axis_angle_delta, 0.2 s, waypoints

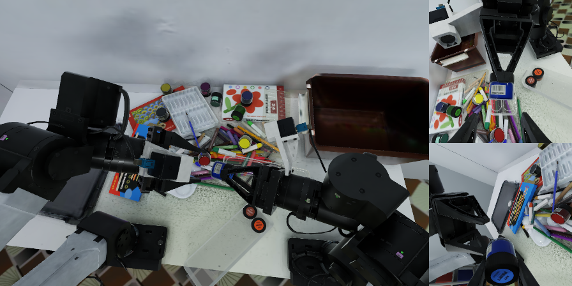R 136 -2 189, 28 92 -28, 29 -36 -89, 33. L 145 61 201, 5 -87 -50, -94 12 -31, 49. Camera 50 2 557, 36 8 -93, 8 -100 -5

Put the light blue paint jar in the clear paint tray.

right position: -2.0 -0.2 -2.0; rotation: -0.97 -0.06 0.23 16.0; gripper: 2.3
left position: 0.3 2.0 1.0; rotation: 0.26 0.80 0.54 7.6; gripper: 5.0
